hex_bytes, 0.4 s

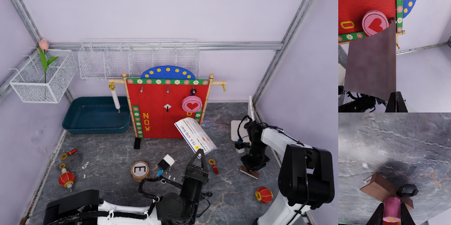R 389 775 340, 12 98 -19, 93 -4 38, 19. L 107 501 277, 30 -22 93, 4 -97 -24, 1. Camera 817, 1 75 67, 100 -2 0

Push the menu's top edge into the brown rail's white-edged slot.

8017FF7FB800800800EFE800800800800800800FFF
